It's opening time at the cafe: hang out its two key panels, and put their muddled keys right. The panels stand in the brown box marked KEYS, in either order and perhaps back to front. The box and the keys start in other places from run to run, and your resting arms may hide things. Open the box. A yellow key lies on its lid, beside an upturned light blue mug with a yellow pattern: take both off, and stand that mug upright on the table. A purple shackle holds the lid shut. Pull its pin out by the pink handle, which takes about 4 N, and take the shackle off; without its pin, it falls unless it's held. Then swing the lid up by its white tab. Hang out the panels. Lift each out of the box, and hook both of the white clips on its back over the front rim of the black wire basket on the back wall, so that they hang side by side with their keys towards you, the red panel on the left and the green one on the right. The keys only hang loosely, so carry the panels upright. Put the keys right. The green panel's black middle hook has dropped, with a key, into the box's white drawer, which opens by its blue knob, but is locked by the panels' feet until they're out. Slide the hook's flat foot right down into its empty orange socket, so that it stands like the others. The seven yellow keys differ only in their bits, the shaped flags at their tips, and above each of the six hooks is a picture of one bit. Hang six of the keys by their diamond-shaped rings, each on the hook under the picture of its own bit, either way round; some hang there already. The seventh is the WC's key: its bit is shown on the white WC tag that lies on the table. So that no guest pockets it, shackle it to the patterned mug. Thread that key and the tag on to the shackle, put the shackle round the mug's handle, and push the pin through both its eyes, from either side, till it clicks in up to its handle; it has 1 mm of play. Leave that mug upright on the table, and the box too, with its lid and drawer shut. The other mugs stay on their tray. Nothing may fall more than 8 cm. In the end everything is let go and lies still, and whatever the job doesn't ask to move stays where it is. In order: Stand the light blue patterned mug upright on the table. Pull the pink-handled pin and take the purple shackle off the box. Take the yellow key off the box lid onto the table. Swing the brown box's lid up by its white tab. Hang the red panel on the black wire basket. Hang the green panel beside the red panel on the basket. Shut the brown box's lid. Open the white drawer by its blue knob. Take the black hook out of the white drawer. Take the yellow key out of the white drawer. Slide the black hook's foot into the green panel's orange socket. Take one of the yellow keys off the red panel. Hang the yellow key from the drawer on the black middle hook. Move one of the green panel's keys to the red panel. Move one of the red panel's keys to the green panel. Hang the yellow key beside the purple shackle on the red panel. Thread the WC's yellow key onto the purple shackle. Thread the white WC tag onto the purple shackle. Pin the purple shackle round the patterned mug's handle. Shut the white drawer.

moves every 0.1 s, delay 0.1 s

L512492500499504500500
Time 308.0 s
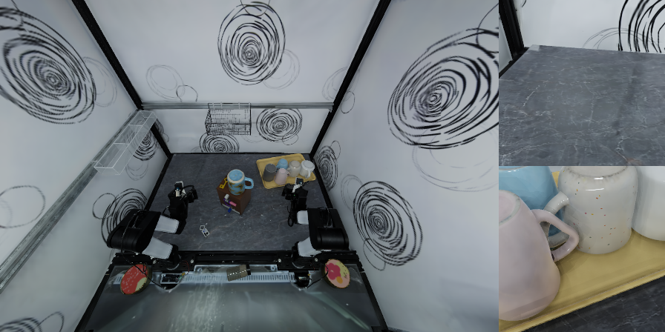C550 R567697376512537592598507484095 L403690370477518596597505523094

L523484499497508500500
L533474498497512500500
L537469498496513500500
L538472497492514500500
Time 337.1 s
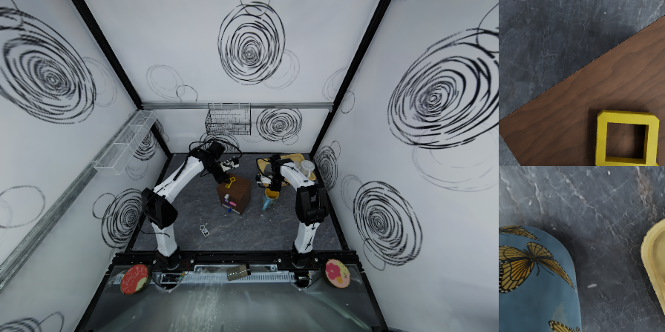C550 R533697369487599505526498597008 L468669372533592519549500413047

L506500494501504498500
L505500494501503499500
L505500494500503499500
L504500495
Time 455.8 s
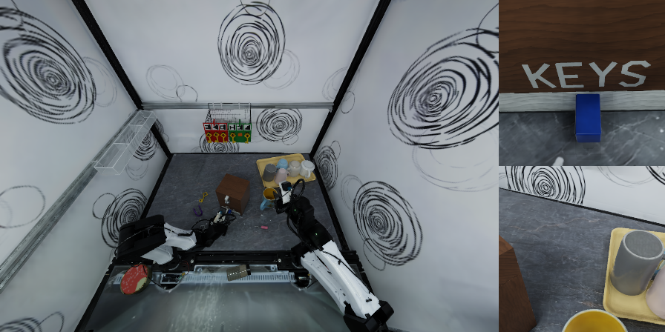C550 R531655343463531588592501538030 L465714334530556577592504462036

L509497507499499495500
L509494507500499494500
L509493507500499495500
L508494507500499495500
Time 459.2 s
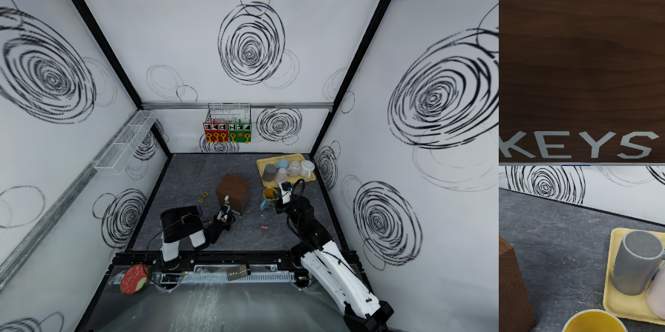C550 R531655343463531588592501538030 L470715343536538585592499461036

hold
L500501500499499501495
L500501500499499501495
L500501500499500500495
L501500500500500500495
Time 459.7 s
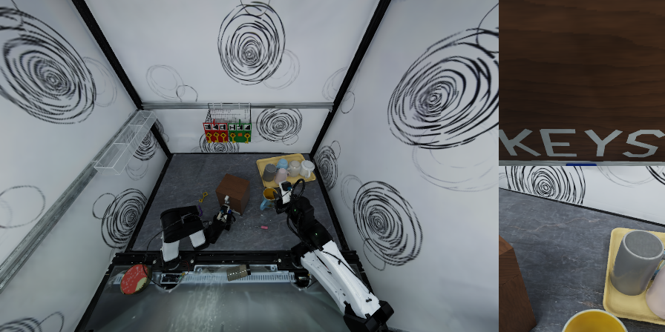C550 R531655343463531588592501538030 L470715343535538585593500462031

L502500499500500500495
L502500500500500500495
L502500500500500500495
L502499500500500499495
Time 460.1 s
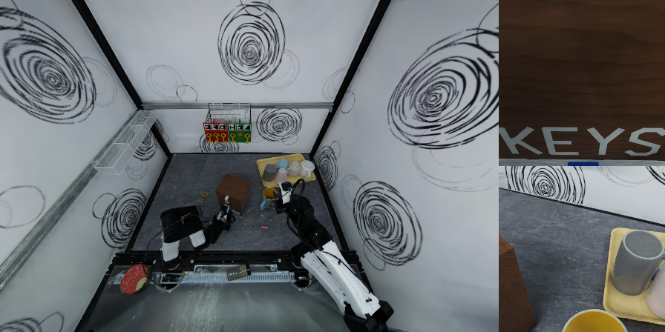C550 R531655343463531588592501538030 L470715343535539585593500462024

L502499500500500499495
L503499500500500499495
L502499500500500499495
L501499500500500499495
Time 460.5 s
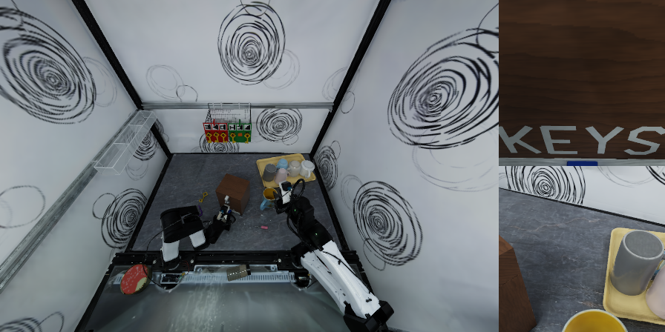C550 R531655343463531588592501538030 L470715343535539585593500462018

L500499501500500499495
L500499500500500500495
L500499500500500500495
L500499500500500500495
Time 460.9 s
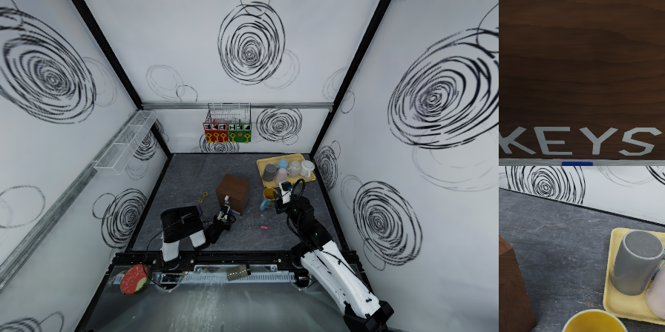C550 R531655343463531588592501538030 L470715343535539585593500462014

L500499500500500500495
L498499492496500501508
L496499484491501503500
L492500476486501505500
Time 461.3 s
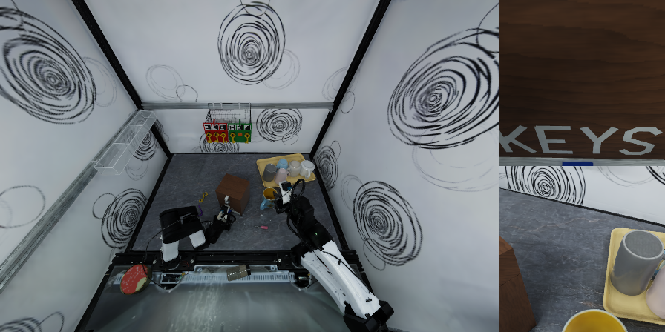C550 R531655343463531588592501538030 L470715342535541585593499462014

L489502472484501507500
L487506468481501508500
L486511466479501509500
L486513466478501509500
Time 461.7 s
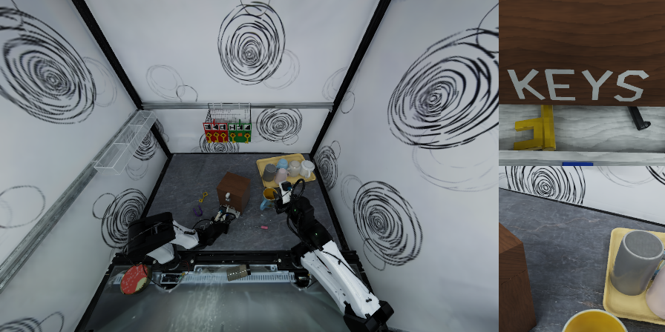C550 R531655343463531588592501538030 L466713334532555577593499462014

L487512467479500509500
L491510476484500507500
L491509477487500506500
L492507479488500505500
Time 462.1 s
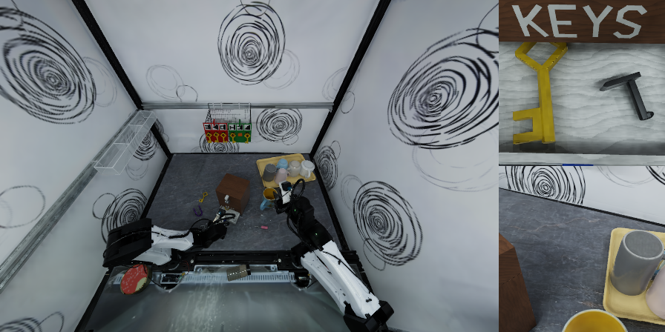C550 R531655343463531588592501538030 L463714327528568568593499463014

L492505479489500505500
L493505483491500504500
L494505485492501503500
L494505486493501503500
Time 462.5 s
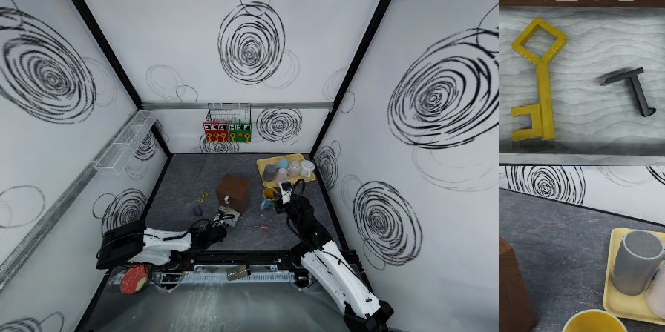C550 R531655343463531588592501538030 L462714323526573563593499463014

L494505486493501503500
L494505485493500503500
L494505485492500504500
L494505485492500504500
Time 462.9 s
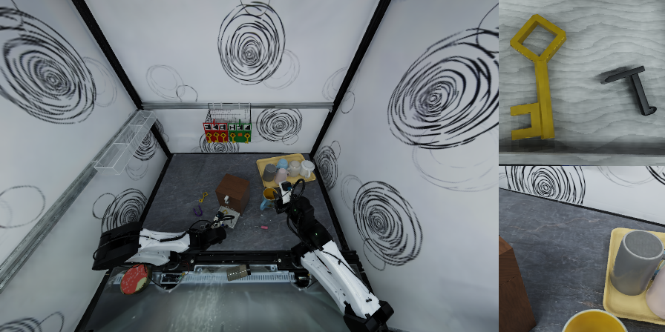C550 R531655343463531588592501538030 L461715321525575561593499463014

L495505488493500503500
L496505491495501502500
L497505493496501502500
L497505493496501502500
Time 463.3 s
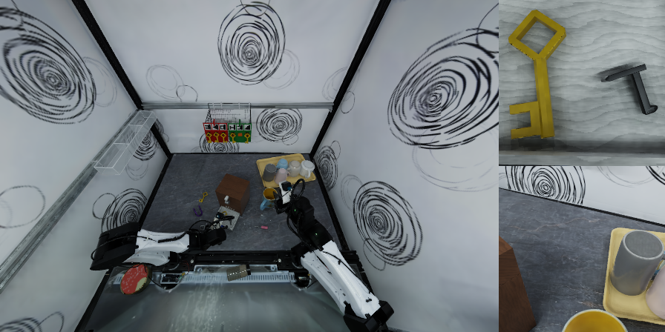C550 R531655343463531588592501538030 L460715319524577559593499463014

L497505494496501502500
L497505494496501502500
L497505494496501502500
L497505494497500502500
L498505495497500502500
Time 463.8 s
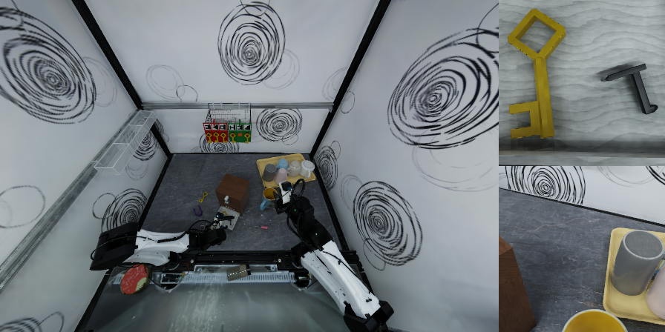C550 R531655343463531588592501538030 L460715319524578558593499463014

L498504496
L498504497
L498504497
L498504498
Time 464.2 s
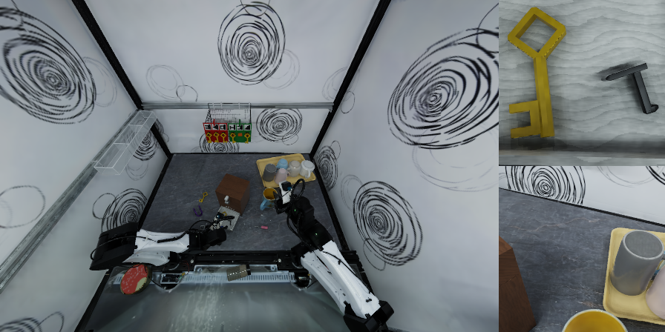C550 R531655343463531588592501538030 L460715318524578558593499463014

L498504498
L498503499
L498503499
L498503499
L498503499
L498502499
L498502499
L498502499
L498502499500501501521
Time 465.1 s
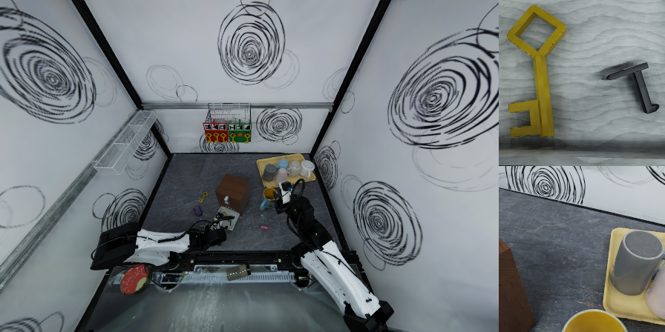C550 R531655343463531588592501538030 L460715318523579557593499463014

L498502499500501501521
L500498502502500499512
L503493506504499497500
L505492506505499497500
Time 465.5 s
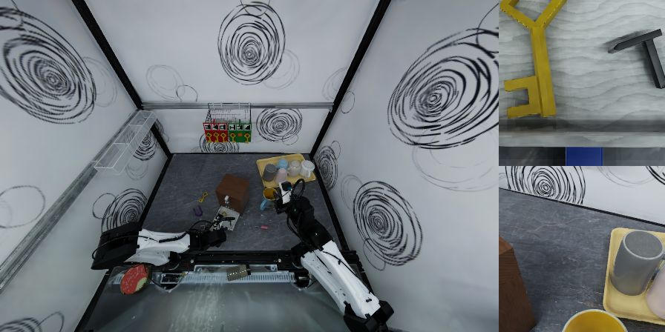C550 R531655343463531588592501538030 L458718316521582553592500462034

L505492506504499497500
L503480501504499497500
L500469496504498497500
L500464494503502501500
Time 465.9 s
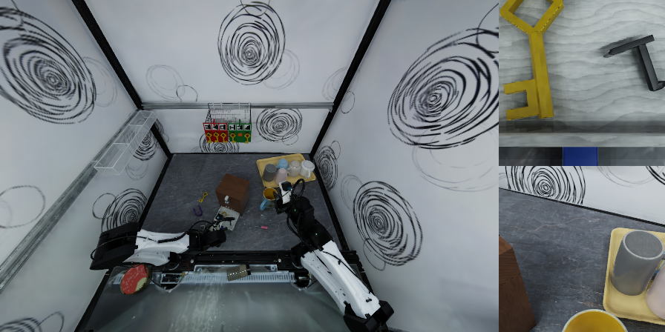C550 R531655343463531588592501538030 L459715315523581554592499461034

L501465496501504505500
L502476502500509512500
L502485505500515517500
L504491507499520519495
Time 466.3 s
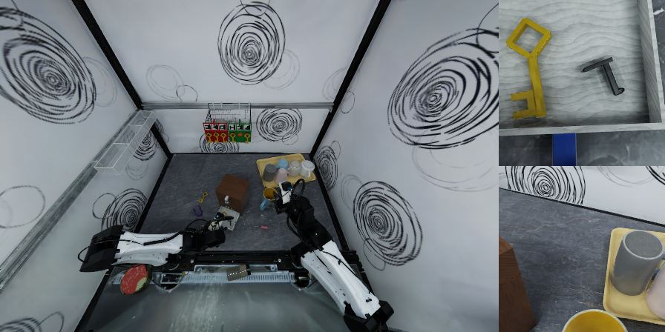C550 R531655343463531588592501538030 L461706314525580555590501456034

L506493508498522519495
L509493507497524518495
L512492507497526518495
L512492507496526517495
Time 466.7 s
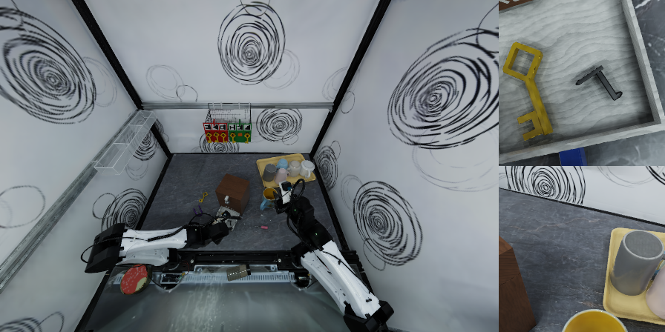C550 R531655343463531588592501538030 L462704317520584550579516441028

L511492507496527516495
L509493506496527516495
L509493506495527515495
L509494506495527515495
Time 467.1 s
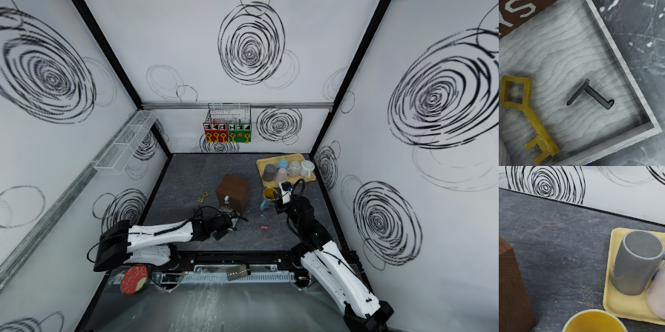C550 R531655343463531588592501538030 L465702320517589543559525424021

L508494507495527514500
L507495507495528514500
L506495507494528513500
L505495507494526512500
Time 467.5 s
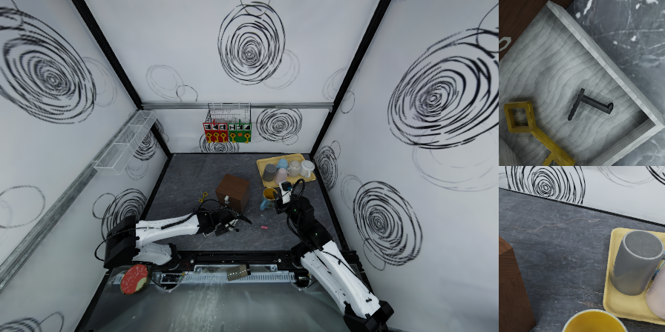C550 R531655343463531588592501538030 L467701322514592536535529411017

L504495507494524511500
L503496506494521509500
L503497506494519508500
L502497506495517507500
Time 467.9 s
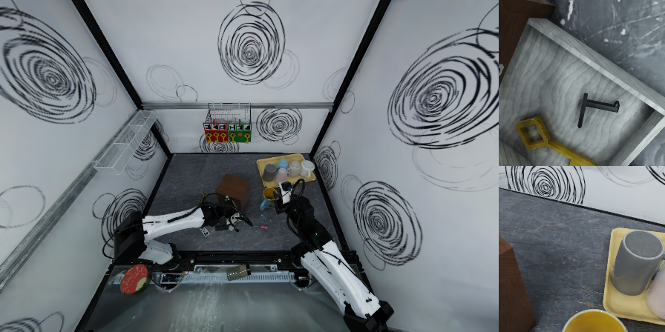C550 R531655343463531588592501538030 L468701325510595529510528404017

L502497506495514505500
L502497503496510503500
L502496502497506502500
L502497500497504501500
